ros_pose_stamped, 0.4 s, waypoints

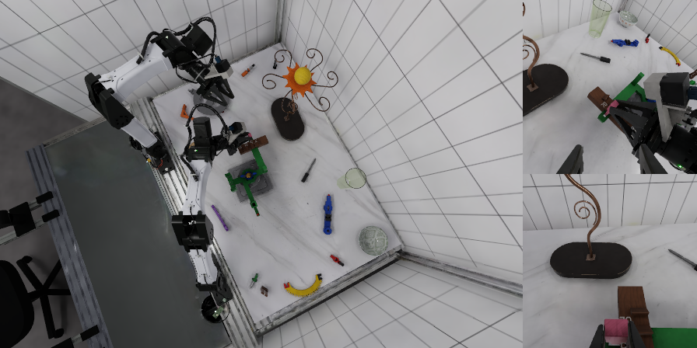R 378 142 155, 92 -7 -38, -7 -100 0, 17. L 365 257 269, 38 -80 -47, -76 -56 34, 44. Camera 297 -149 976, 8 16 -98, 89 -45 0
right_pose: {position: {x: 0.3777, y: 0.1418, z: 0.1548}, orientation: {x: 0.830, y: -0.032, z: 0.556, w: 0.019}}
right_gripper: {position: 0.0174}
left_pose: {position: {x: 0.3647, y: 0.2571, z: 0.2686}, orientation: {x: 0.801, y: -0.308, z: 0.371, w: 0.354}}
left_gripper: {position: 0.0443}

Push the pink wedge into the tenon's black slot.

right_pose: {position: {x: 0.3781, y: 0.1427, z: 0.1525}, orientation: {x: 0.831, y: -0.034, z: 0.555, w: 0.011}}
right_gripper: {position: 0.0000}
left_pose: {position: {x: 0.3647, y: 0.2571, z: 0.2684}, orientation: {x: 0.803, y: -0.308, z: 0.369, w: 0.353}}
left_gripper: {position: 0.0434}
